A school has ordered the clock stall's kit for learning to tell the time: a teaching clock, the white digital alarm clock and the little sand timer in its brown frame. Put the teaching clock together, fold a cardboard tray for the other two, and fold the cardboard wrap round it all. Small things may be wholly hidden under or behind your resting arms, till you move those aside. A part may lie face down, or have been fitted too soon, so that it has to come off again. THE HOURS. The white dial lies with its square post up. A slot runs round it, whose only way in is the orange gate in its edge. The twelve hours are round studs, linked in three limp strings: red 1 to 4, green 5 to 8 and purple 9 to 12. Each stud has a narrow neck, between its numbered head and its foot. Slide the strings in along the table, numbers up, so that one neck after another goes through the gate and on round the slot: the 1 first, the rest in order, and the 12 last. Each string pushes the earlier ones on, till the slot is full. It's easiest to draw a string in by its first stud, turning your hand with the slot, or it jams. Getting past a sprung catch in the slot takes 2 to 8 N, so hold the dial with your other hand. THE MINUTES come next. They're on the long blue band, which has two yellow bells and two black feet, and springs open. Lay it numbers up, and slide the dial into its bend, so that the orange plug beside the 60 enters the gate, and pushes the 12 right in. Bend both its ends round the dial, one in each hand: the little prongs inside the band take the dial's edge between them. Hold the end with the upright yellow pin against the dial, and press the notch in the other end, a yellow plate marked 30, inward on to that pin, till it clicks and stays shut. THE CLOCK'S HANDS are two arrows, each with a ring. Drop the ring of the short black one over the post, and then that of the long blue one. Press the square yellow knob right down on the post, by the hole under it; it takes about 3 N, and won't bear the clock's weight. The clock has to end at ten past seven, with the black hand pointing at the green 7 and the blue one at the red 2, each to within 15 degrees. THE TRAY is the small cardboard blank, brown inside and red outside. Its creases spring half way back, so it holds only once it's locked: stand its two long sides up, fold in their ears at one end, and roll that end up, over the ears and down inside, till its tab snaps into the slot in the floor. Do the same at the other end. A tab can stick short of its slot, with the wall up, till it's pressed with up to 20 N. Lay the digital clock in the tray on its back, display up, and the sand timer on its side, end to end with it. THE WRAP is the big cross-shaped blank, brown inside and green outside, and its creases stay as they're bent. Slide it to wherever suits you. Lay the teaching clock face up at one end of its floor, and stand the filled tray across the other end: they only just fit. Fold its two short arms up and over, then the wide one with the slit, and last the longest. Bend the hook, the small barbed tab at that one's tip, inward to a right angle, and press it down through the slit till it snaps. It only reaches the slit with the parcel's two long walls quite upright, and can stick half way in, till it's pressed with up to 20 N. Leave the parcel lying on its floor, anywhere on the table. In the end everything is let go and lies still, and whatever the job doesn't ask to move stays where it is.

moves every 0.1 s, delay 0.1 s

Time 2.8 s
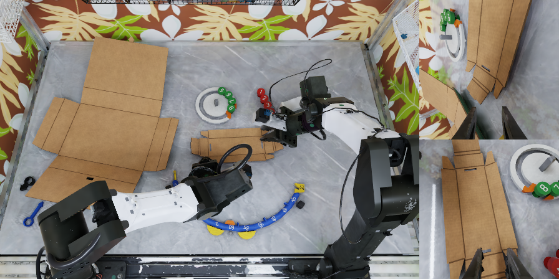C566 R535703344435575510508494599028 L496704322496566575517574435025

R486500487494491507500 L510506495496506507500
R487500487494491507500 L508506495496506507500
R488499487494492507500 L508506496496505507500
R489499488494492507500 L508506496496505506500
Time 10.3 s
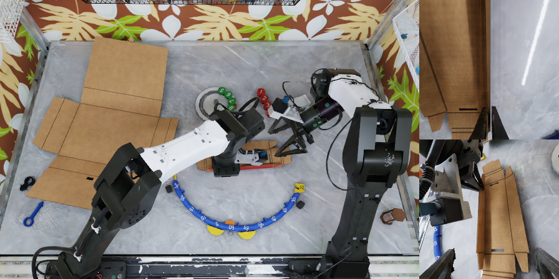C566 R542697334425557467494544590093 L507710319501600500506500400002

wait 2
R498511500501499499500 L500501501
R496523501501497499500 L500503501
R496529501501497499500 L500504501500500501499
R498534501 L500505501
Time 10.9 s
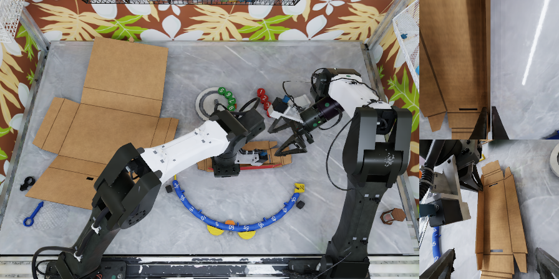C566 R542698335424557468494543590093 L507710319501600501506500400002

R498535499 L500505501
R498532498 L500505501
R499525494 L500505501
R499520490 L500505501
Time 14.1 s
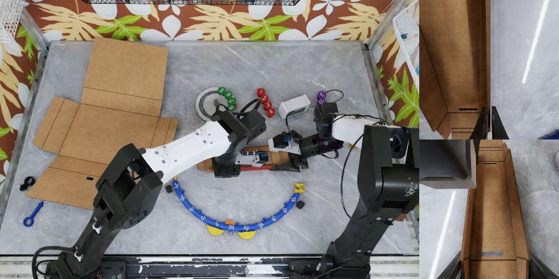C566 R542713329422563496493498600064 L507710318500600500505500400002

R500511501500499498492 L499504501
R500511503500499497492 L500504500
R500510503500499497495 L500504500
R500510504501499497500 L500504500
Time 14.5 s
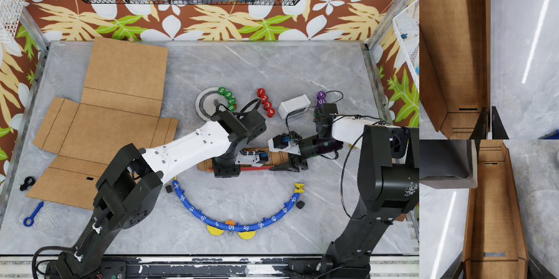C566 R542713328422563495494500600060 L507710319500600500505500400002

R500510504501499497500 L500504500
R500510504501499497500 L500504500
R500510503501499497506 L500504501
R500510504501499497500 L499504501
R500510503 L499504501
R500510503 L500504500
R500510503 L500504500
R500510503 L500504500
R500510503 L500504500
R500510503 L500504500
R500510503 L500504500
R500510503 L499504501
R500510503 L499504501
R500510503 L500504501499499499514
R500510503 L500504500499499500513
R500510503500499497500 L500503500499499499510
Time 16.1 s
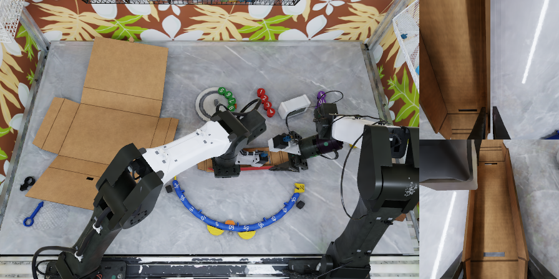C566 R541713328422562496494500600060 L506714318498600499505499400014

R502509503501498497500 L503491501501500497500
R502510502501498497500 L502492501
R502510502501498496500 L503492501
R502510502501499496500 L503492501
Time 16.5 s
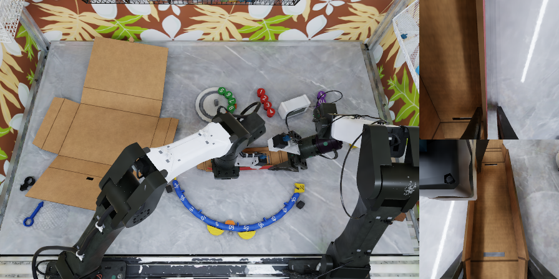C566 R541713328421562495494500600060 L506713318498600499505499400014

R502510502501499496500 L503492501
R502510502501499496500 L503486501
R502510502501498496500 L503480501
R502510502501499496500 L501472501
R502510502501499496500 L499464501501500497500
R502509502501498496500 L492464502502499497531
R503509501501498496500 L484465503503499496531
R504509502501499496500 L480469510504499496540
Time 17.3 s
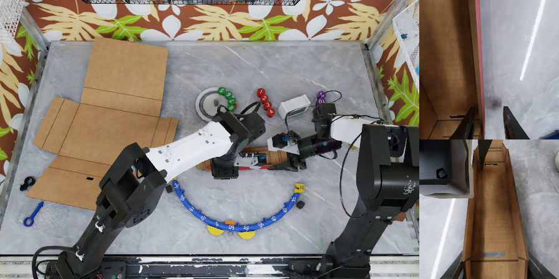C566 R541713329421561495494500600060 L504713317495600496506497400044

R504509502501499495500 L480470518505500494533
R504509502501499495500 L487473527506501493524
R504510502501498495500 L490476527506501493509
R504510502501498495500 L495476522506502494500
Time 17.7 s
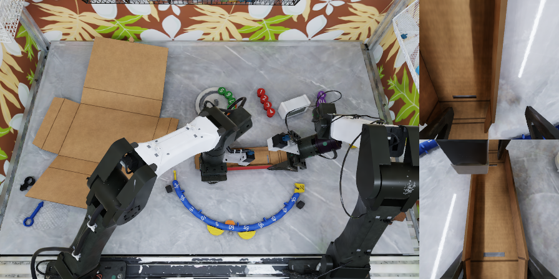C566 R541713329421561496494500600060 L497712321495600495508496400079

R504510502501498495500 L500481516506502494500
R505509501501498495500 L501485513506502495500
R505509500501498495500 L502488512507501495500
R505509500501498495500 L503488513507501495500
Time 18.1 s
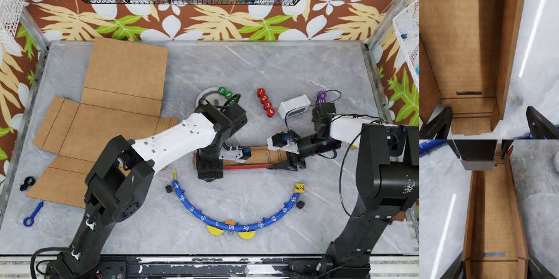C566 R541713329421561496494500600060 L496713321496600495507495400080

R505509500501498495500 L503489513506501495500
R505510500501498495500 L504490513506501496500
R505509501501498495500 L503492513506501496500
R505509500501498495500 L504492513506501496500
R505509500501498495500 L504492513506501496500
R505509500501498495500 L503492513506501496500
R505510500501498495500 L503492512506501496500
R505509500501498495500 L503492512506501496482
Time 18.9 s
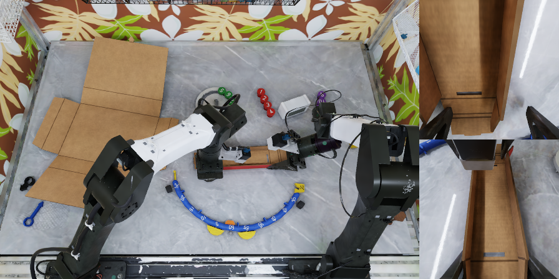C566 R541713329421561496494500600060 L496713322496600497507497400076

R505509500501498495500 L503492513506501496482
R505510500501498495500 L504491510504501496490
R505509500501498495500 L504491504502501496500
R505509500501498495500 L504491504502501497500
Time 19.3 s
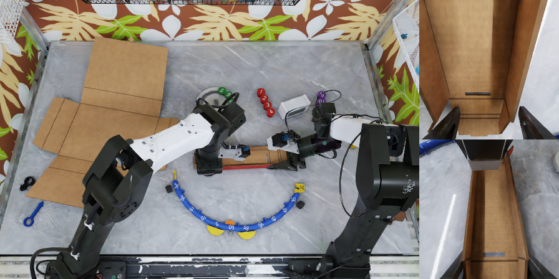C566 R541713329421561496494500600060 L496713324497600499507499400062

R505509500501498495500 L504491504502500497500
R505509500501498495500 L504491503502500497461
R505509500501498495500 L504491503502500497461
R505509500501498495500 L504492501501500498479
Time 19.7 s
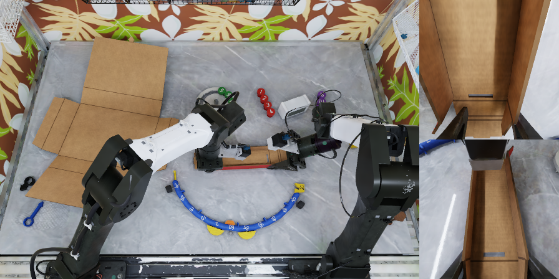C566 R541713330421561496495500600060 L496713323499600498506498400025

R505509499501498495500 L505492504
R505509499501498495500 L505492505
R505509499501498495500 L505492505
R505509499501498495500 L505492505
R505509499501498495500 L505492505
R505509499501498495500 L505492505
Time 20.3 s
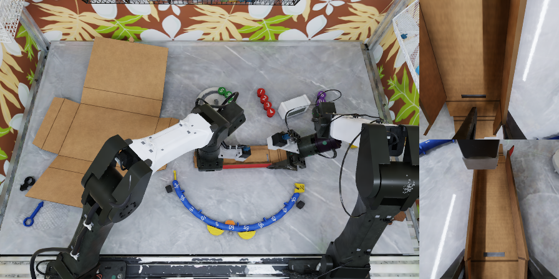C566 R541713330421561496495500600060 L496713323499600498506498400024

R505509499501498495500 L505493505
R505509499502498495500 L504495504
R505509498501497495500 L504497504
R505510498501497495500 L503498504
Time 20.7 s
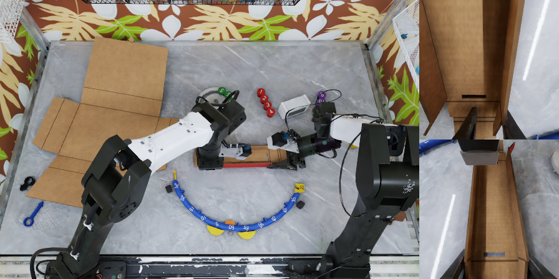C566 R541713330421561496495500600060 L497712324499600499506499400024

R505509498501497495500 L503498504
R505509498501497495500 L503498504
R505509498501497495500 L503499503
R505509497501497495500 L503499503
R505509497501498495500 L503499502
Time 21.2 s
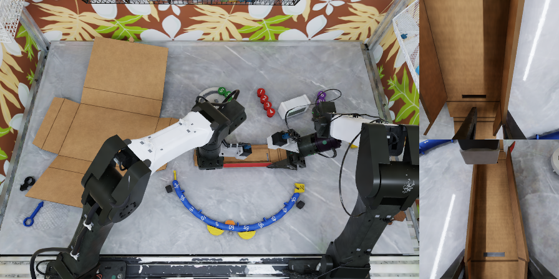C566 R541713330421561496495500600060 L497712324499600499506499400024

R504509497501498495500 L503499502
R505509497501497495500 L503499503
R504509497501497495500 L502500503
R505509497501497495500 L502499503
R505509497501497495500 L503500502
R504509497501497495500 L503500502
R504509497501497495500 L502500502
R505509497501497495500 L502500502
R505509497501497495500 L502500502
R504509496501497495500 L502500502
R504509496501497495500 L499500501501500500521
R504509496501497495500 L496500501501500500521
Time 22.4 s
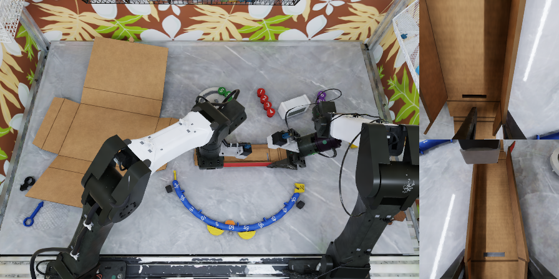C566 R541713330421561497495500600060 L497712325500600501507501400033

R504509496501497495500 L494494497499500501527
R504509496501497495500 L490490492496500503516
R504509496501497495500 L488483488495501505508
R504509495501497495500 L485477489495500506500
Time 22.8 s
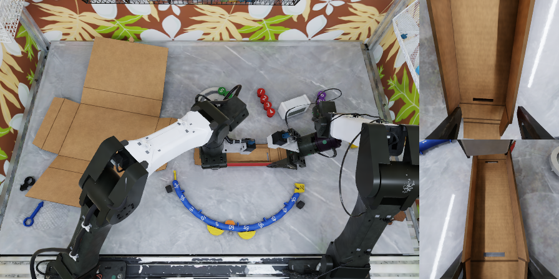C566 R541713331421561497496500600060 L501708327506600505507505400059

R504509495501497495500 L479483487494493504494
R504509494501496495500 L474492485493485502494
R504510494501497495500 L468504479489480501489
R504510494501497495500 L466514476485477500492
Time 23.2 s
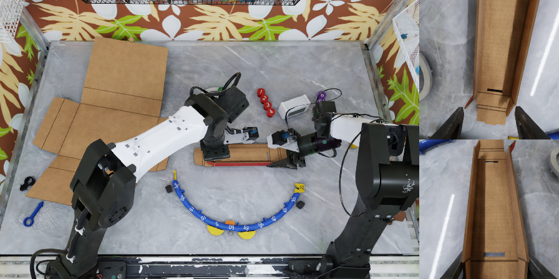C566 R541713331421561497496499600060 L501699331513598513518510402051

R504510494500497495500 L469519475484476499489
R504510494500497495500 L473518475484476498492
R504510494500497495500 L476515475483476497489
R504510494500497495500 L477514475483476496492
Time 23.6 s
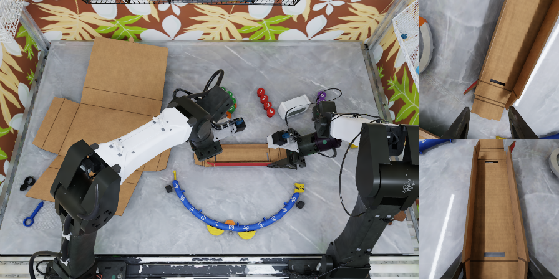C566 R541713331421561497495499600060 L497700330519597512541503409037

R504510494500497495500 L476515475482476495489
R504510494500497495500 L475516474482476495492
R504510494500497495500 L476516474481476495489
R504510494500497495500 L478516474481476495492
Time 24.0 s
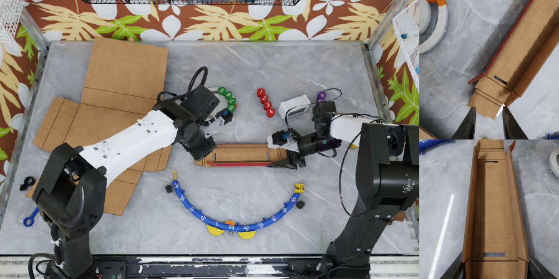C566 R541713331421561497495499600060 L494700330530595513564491424021

R504510494500497495500 L479517474480477494489
R504510495500497495500 L479519474479477494492
R504510494500498495500 L479520474478477494492
R504510494500498495500 L480521474477478494495
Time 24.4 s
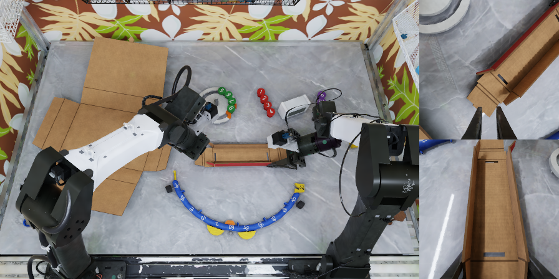C566 R541713331420561497495498600060 L491700330537592514577478440009

R504510494500498495500 L481522474477478493500
R504510494500498495500 L481523473477479493500
R504510494500498495500 L482523473476479493500
R504510494500498495500 L484523474476479493500
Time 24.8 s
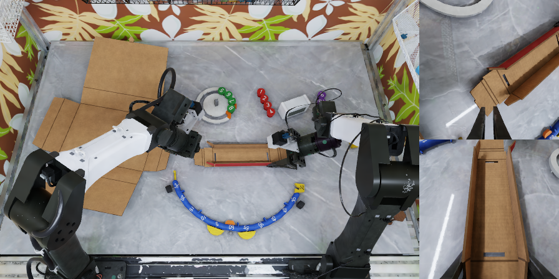C566 R541713331420561497495498600060 L489701330546588514584462461005

R504510494500498495500 L486523474475480492500
R504510494500498495500 L486525473474480492500
R504510494500498495500 L486525473474480492500
R504510494500498495500 L486524473473481492500
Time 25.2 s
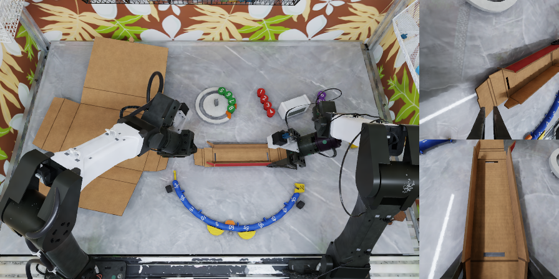C566 R541713331420561497495498600060 L487704330554583514584447488005

R504510494500498495500 L488521474477487495500
R504510494500498495500 L490518474481493498500
R504510494500498495500 L491517473485498501500
R504510494500498495500 L490519471485500503500
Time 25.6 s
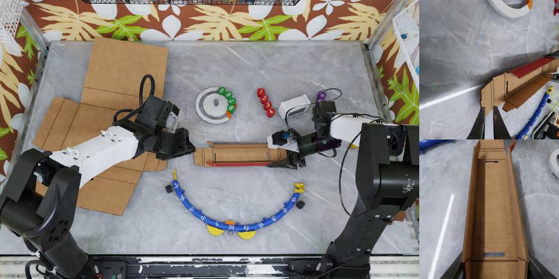C566 R541713331420561497495498600060 L487703331559580514581441499005

R504510494500498495500 L489521470486501504500
R504510494500498495500 L488521470486501504500
R504510494500498495500 L489519473487501504500
R504510494500498495500 L491514479489501504500
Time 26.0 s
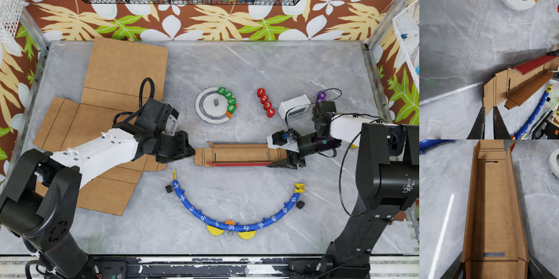C566 R541713331420561497495498600060 L486706327559580510581441502005

R504510494500498495500 L493510485492501503500
R504510494500498495500 L494508489494500503500
R504510494500498495500 L495507493495500503500
R504510494500498495500 L496505495497500502500
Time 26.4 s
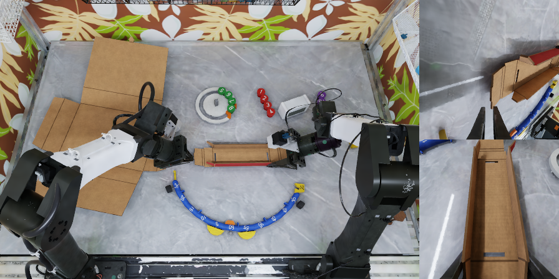C566 R541713331420561497495498600060 L485707324557582505582443505005

R504510494500498495500 L498504498
R504510494500498495500 L499503500
R504510494500498495500 L500502501
R504510494500498495500 L500502501
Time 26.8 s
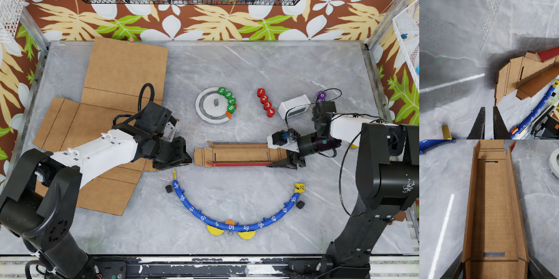C566 R541713331420561497495498600060 L484708323557582504582443506005

R504510494500498495500 L500502501
R504510494500498495500 L500502501
R504510494500498495500
R504510494500498495500
R504510494500498495500
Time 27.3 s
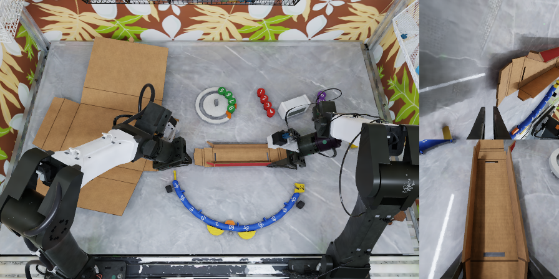C566 R541713331420561497495498600060 L484708323556583504582444506005

R504510494500498495500
R503508497500499497500 L498497501505507503508
R501506501501500500500 L496494501509513506508
R501506501 L493491501512518509516
R501506500 L493487502513521511511
R501506500 L494485502514523512517
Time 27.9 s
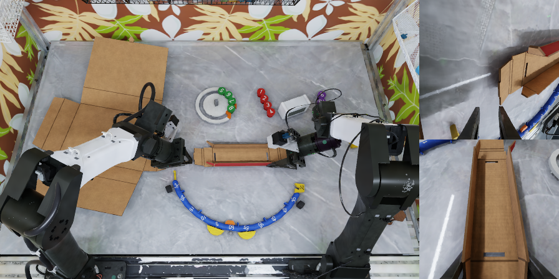C566 R540713331420560497495499600060 L482707324551586503586450488025

R502506500 L496485501514524512512
R502506500 L500488500513524513518
R502506500 L504490499512525513512
R502506500 L507492500511525513517
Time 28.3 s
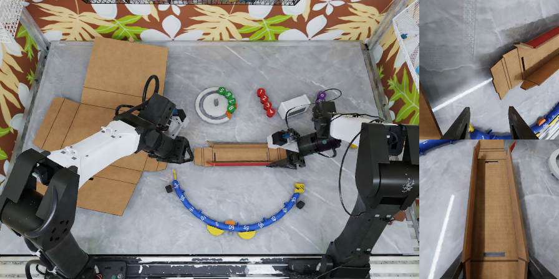C566 R540713331420560497495499600060 L483703325543590504584462462048

R502506500 L507496501510525513511
R502506500 L506499500509525514517
R502506500 L507499500509526514512
R502506500 L507498501508526513517
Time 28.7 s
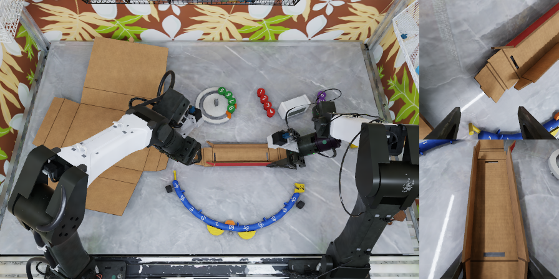C566 R540713331420560497495499600060 L486703326533594503575475439069

R502506500 L507498501508526513512
R502506500 L506498501507526513517
R502506500 L506499500506526513512
R502506500 L507498500505526513511
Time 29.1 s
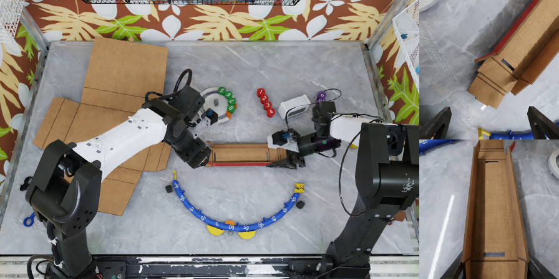C566 R540713331420560497495499600060 L489703328525597503562486423088

R502506500 L507498499505527513505
R502506500 L506498499504527513500
R502506500 L506498498504527513500
R502506500 L505498498503526513500
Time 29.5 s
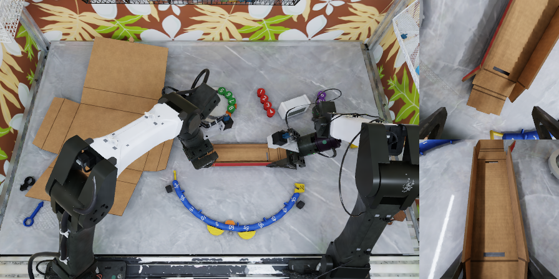C566 R540713331420560497495499600060 L492703329516599502541495409093

R502506500 L504498498502524512500
R502506500 L502498497501520511500
R502506500 L501498497500519510500
R502506500 L502498497500520511500
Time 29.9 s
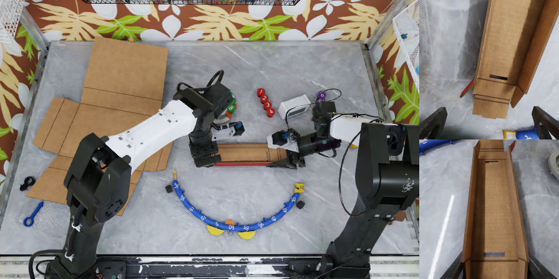C566 R540713331420560497495499600060 L494703331508600502521501402093

R502506500 L503497497500518510500
R502506500 L501498495499513508500
R502506500 L497498493499508506500
R502506500 L496497494499504504500
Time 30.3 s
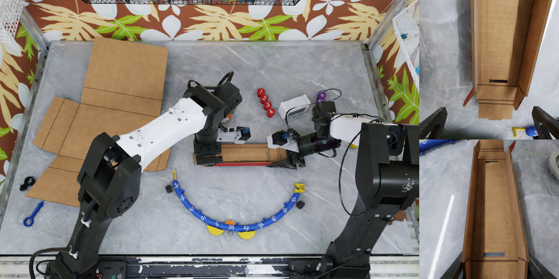C566 R540713331420560497495499600060 L496703331503600502507502400093

R502506500 L498497495499502503500
R502506500 L499497496
R502506500 L499497496
R502506500 L500498497
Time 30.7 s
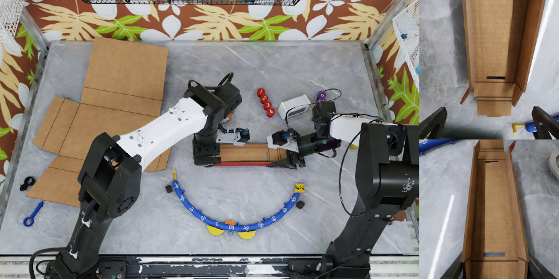C566 R540713331420560497495499600060 L495703331501600501506501400093

R502506500 L500499497
R502506500
R502506500
R502506500
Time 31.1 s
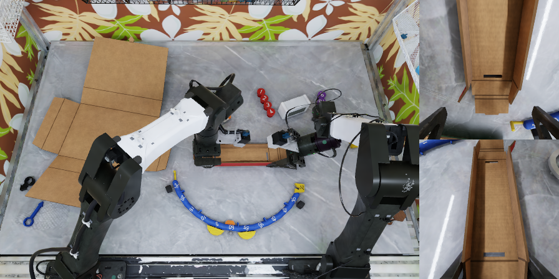C566 R540713331420560497495499600060 L495703330500600501505501400093

R502506500
R502506500
R501505500500500497500
R501504500500500495500
R501504501501500493500
R501503501502500492500
R502503501502500492500
